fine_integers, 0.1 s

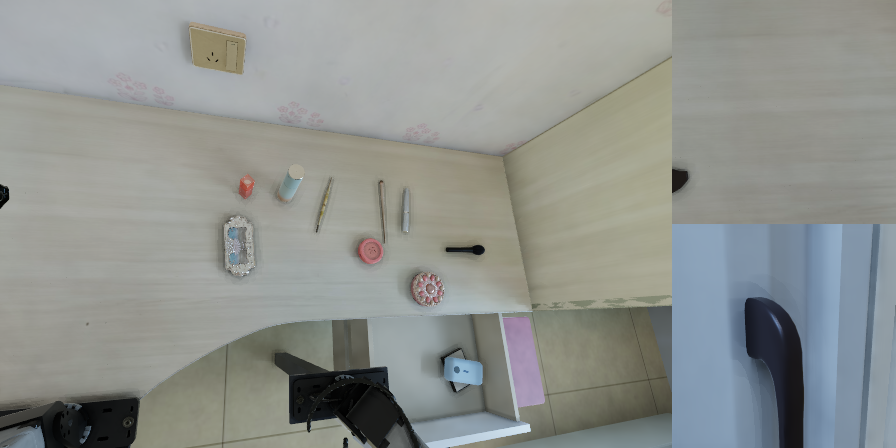R -168 -527 -112, 72 -25 -64, -66 1 -75, 8. L 279 269 309, 47 -2 -88, -4 -100 1, 93. Camera 146 8 705, 27 -32 -91, -4 -95 32
-16827,-52676,-11246,-16672,18928,-10225,824,27919,26890,30929,30308,-523,7584,9314

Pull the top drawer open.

-16864,-52675,-11246,-16696,18925,-10248,504,27910,26889,30927,30307,-522,7581,9320
